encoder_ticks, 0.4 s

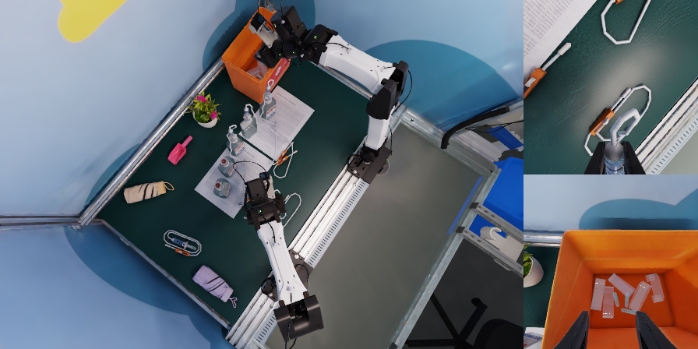R joints 3 114 112 -39 0 0, 555 -283 252, 75 2 -66, 4 -100 1, 40. L joints -34 86 63 -59 20 6, 199 98 113, -9 -35 -93, -66 -68 31, 17. Camera 211 167 941, 11 -14 -98, -80 -60 0
2078,3347,3323,1600,2051,2043,40,1656,3026,2765,1377,2274,2116,17

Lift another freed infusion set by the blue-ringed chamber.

2134,3166,3138,1740,2033,2058,40,1707,2999,2800,1382,2355,2041,0
